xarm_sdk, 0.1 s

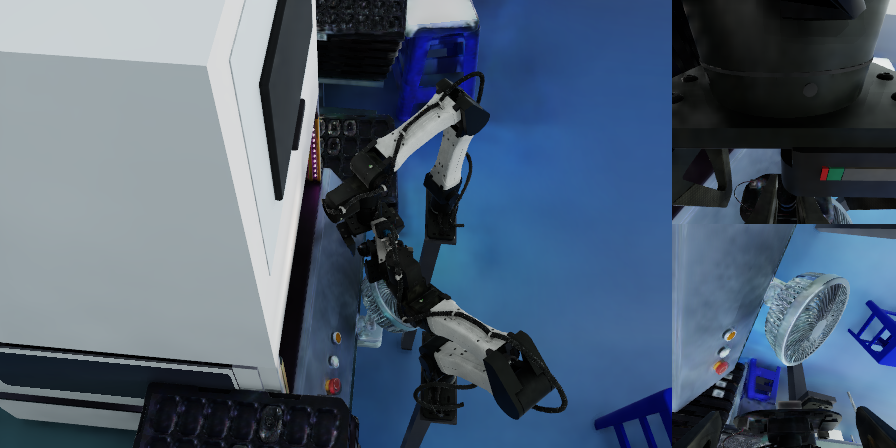R 177 -25 142, -12 21 -97, -89 -46 1, 93. L 174 -19 159, 44 -83 -33, -88 -47 0, 14. Camera 186 736 1431, 5 -53 -85, -100 -10 0
right.set_servo_cartesian([176.8, -25.5, 141.6, 179.6, 13.8, -62.7])
right.set_gripper_position(845)
left.set_servo_cartesian([173.7, -19.4, 158.6, 179.9, -70.5, -61.8])
left.set_gripper_position(123)

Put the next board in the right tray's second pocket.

right.set_servo_cartesian([176.8, -25.5, 141.6, 179.7, 13.7, -62.6])
right.set_gripper_position(849)
left.set_servo_cartesian([173.7, -19.4, 158.2, 179.8, -70.4, -61.7])
left.set_gripper_position(57)
